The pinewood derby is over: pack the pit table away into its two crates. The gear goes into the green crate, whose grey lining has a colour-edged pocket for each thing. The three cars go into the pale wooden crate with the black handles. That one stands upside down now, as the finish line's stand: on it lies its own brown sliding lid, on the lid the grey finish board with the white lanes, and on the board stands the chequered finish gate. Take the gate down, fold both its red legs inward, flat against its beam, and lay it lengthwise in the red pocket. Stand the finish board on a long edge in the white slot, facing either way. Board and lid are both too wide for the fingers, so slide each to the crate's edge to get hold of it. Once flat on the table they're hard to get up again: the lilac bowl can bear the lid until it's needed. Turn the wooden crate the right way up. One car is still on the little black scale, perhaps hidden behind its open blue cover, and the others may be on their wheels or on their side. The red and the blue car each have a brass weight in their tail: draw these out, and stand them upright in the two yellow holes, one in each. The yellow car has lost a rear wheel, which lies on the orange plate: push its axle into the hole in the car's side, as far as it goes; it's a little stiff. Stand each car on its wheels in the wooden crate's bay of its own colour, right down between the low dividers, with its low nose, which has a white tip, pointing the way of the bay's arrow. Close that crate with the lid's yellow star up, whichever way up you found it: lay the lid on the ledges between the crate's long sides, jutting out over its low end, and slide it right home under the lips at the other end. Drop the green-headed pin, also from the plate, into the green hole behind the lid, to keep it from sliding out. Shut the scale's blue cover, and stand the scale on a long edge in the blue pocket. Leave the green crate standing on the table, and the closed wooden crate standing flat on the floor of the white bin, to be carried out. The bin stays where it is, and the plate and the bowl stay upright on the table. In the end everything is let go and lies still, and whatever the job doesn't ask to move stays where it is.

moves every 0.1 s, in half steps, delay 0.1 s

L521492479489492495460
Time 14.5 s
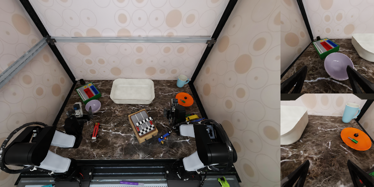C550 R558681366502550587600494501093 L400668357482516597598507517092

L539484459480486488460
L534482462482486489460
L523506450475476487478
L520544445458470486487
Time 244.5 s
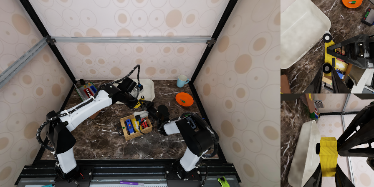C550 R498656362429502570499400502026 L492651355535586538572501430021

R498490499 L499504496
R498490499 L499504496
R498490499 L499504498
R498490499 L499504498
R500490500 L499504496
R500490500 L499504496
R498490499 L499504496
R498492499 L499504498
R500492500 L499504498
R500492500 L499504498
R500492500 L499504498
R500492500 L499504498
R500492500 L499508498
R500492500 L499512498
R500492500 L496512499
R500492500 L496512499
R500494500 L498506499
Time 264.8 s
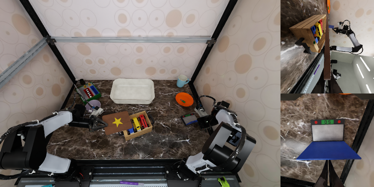C550 R599680333493597525596500527003 L451661321597526500526403499005

hold
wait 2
R491496524 L508508502
R484492549 L514516502
R482492572 L521524500
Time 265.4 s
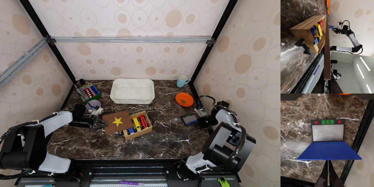C550 R598680334493597525596500527003 L452662321597526500526403499005

R485498581 L522524502
R487518575498508499500 L521520506
R490532572496508499500 L520518510506498500496
R495544563499508498500 L520518512506498500496
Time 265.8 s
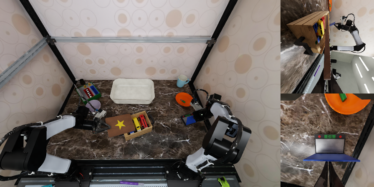C550 R594680345492596525596501529003 L455666319597526499526403501005

R502544557501508496500 L517514513508498500496
R505540547501508496500 L515512515508498500496
R508536538501506496500 L509508513506498500496
R508534531501504496500 L504504514506496502496
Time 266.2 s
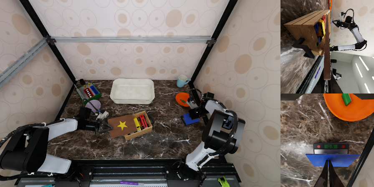C550 R592687352491597524596502528003 L458669319597525499525403500005

R509530526502504494500 L501504511
R508528523502504494500 L500504506
R508524517 L500502506
R505530510 L500502506
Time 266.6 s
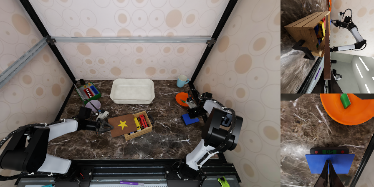C550 R592689355493596526596500528003 L459669320597524500524403500005

R505534505 L499502504
R503536505 L499502504
R503534503
R503528503
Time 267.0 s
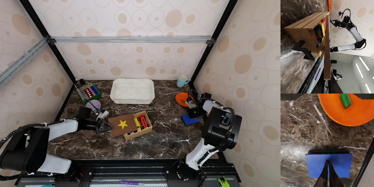C550 R592691355493596526596500527003 L459669320597524500524403500005

R503522503
R503520503
R501520502
R502518501
